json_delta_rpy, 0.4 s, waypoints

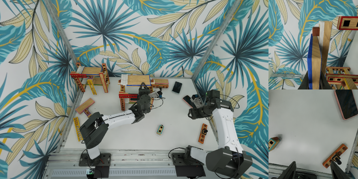R 234 -350 193, 29 7 -96, 18 -98 -1, 64. L 389 -8 314, 100 2 5, 5 -2 -100, 16. Camera -114 65 896, 62 -2 -78, -1 -100 2

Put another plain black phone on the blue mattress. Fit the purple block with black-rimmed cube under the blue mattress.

{"right": {"position": {"x": -1.9, "y": -1.1, "z": 4.0}, "rotation": {"roll": -0.5, "pitch": -0.8, "yaw": -0.4}, "grip": 0.70}, "left": {"position": {"x": 4.2, "y": -5.5, "z": -42.0}, "rotation": {"roll": 1.1, "pitch": 1.1, "yaw": -0.4}, "grip": 0.00}}
